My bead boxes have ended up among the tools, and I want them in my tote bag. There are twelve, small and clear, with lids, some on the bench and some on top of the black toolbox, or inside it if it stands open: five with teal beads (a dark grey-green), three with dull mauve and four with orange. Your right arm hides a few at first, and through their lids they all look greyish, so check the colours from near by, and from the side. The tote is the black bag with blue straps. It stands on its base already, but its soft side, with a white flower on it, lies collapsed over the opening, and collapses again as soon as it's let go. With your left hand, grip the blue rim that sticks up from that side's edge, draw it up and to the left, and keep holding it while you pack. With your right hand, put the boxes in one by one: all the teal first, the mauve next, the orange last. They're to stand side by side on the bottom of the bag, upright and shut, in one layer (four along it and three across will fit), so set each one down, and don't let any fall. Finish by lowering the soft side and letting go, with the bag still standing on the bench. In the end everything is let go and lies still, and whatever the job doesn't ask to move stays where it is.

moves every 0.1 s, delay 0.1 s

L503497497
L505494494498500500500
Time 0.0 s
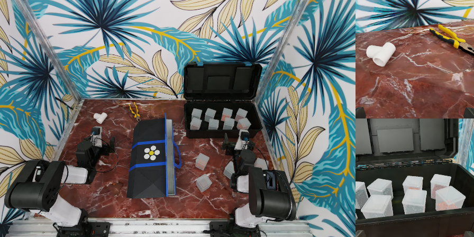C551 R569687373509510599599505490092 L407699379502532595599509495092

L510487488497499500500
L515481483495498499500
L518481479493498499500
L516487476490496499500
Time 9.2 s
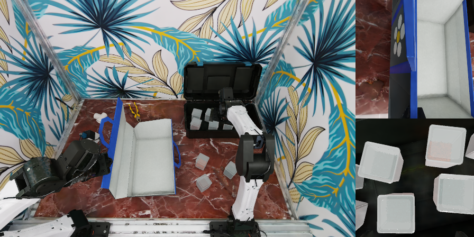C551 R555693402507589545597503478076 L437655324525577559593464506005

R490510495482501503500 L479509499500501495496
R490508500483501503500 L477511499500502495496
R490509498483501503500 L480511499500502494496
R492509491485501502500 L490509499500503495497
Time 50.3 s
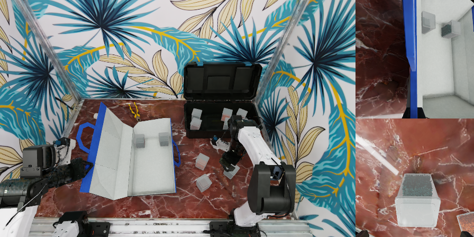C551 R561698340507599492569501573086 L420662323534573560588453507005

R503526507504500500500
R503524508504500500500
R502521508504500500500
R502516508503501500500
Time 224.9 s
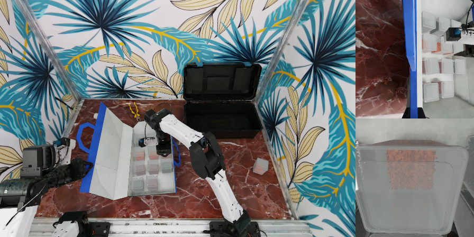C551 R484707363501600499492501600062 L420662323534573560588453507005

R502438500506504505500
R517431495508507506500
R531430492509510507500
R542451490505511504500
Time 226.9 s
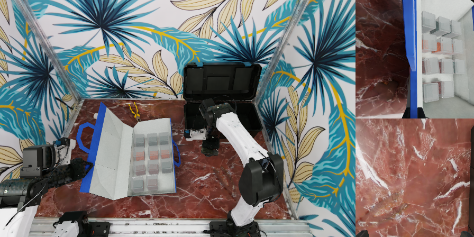C551 R536683354500600506518494598086 L420662323534573560588453507005

R531509498498501499500
R538511496497502499500
R532510496497501499500
R531509496498500499500
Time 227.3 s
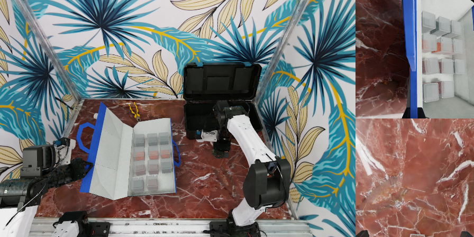C551 R546685353501600505522495597086 L420662323534573560588453507005

R532510496498500499500
R538511495497501498500
R533509496497501498500
R532509496497500498500
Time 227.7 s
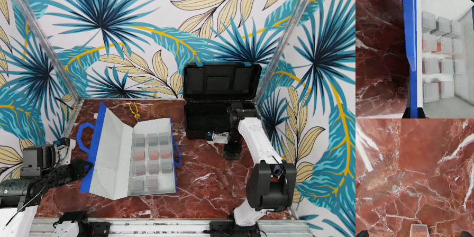C551 R557687351502600504525496597086 L420662323534573560588453507005

R534510495497500498500
R540512494497501498500
R534510495497501498500
R533510496497500498500
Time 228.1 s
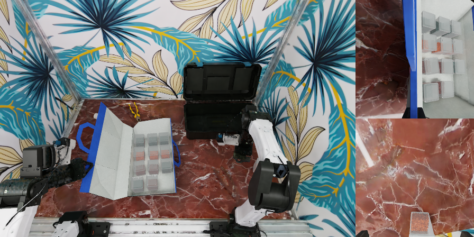C551 R569689349504600502529497596086 L420662323534573560588453507005

R534511496496500499500
R539513495496501499500
R534514495495501499500
R529515497495500499500
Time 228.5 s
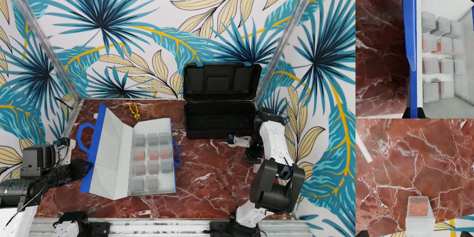C551 R582689347507600502533496594086 L420662323534573560588453507005

R524515498494499500500
R523514498495500500500
R521513499495500500500
R517510501496500500500
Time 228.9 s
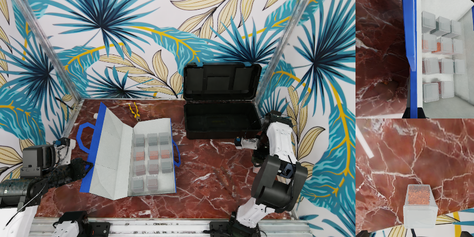C551 R590692345508600499534498594086 L420662323534573560588453507005

R514509502497500500500
R513508503
R513507503
R513507503
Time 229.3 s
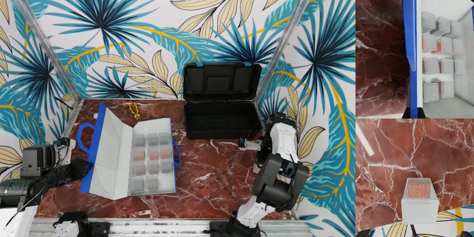C551 R594693344508600498535499594086 L420662323534573560588453507005

R513508503497500500500
R510507504497500500500
R507507504
R505506504
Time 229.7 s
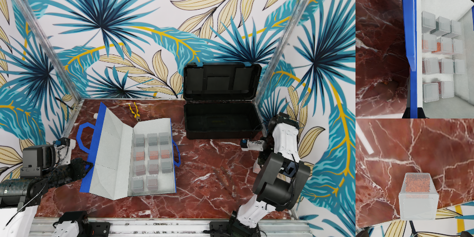C551 R596693344509600498535499594086 L420662323534573560588453507005

R504506504
R504506504
R504506504
R503505502
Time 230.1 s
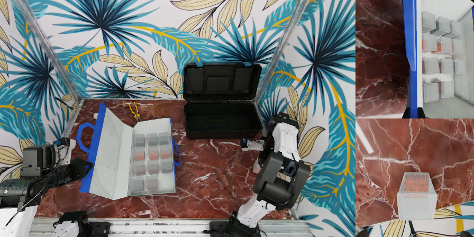C551 R597694345509600497535500594086 L420662323534573560588453507005

R502503500
hold
hold
hold
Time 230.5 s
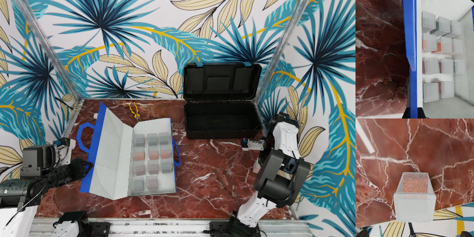C551 R597695345509600496535501594086 L420662323534573560588453507005

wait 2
R501504502501500500500
R503508505502501499500
R504516504
R504525502
R502531498
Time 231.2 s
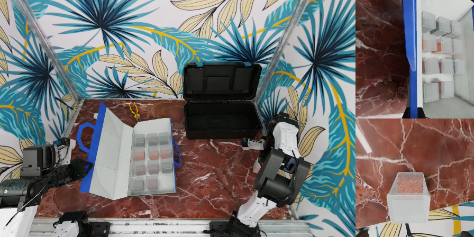C551 R598696346509600498535499594086 L420662323534573560588453507005

R501532498
R501529499500501500500
R501525500
R500521499500500500500
